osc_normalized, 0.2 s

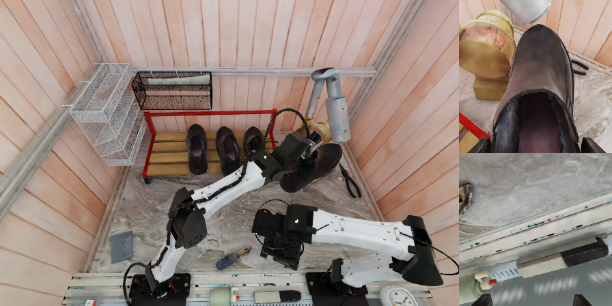R 48 -79 132, -16 7 -98, -37 -93 0, 61. L 332 -201 281, 49 -70 -52, -82 -57 0, 68. Camera -120 78 871, 64 -2 -77, -1 -100 1

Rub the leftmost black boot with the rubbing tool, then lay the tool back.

[0.000, 0.000, 0.000, 0.000, 0.000, 0.000, -0.31, 0.011, -0.021, -0.017, 0.000, 0.000, 0.000, 0.41]
